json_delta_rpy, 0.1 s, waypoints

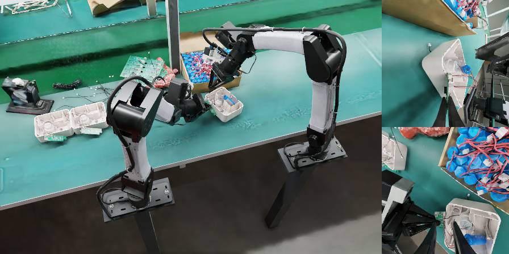R 316 -34 106, 1 53 -85, 37 -79 -49, 22. L 260 1 58, 25 -81 -53, -15 -57 81, 2. Camera -443 269 1004, 55 -16 -82, -27 -96 0

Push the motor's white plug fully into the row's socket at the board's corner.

{"right": {"position": {"x": -0.8, "y": 7.3, "z": -14.0}, "rotation": {"roll": -0.4, "pitch": 0.8, "yaw": -0.6}, "grip": 0.21}, "left": {"rotation": {"roll": 0.2, "pitch": 0.3, "yaw": 0.1}, "grip": 0.00}}
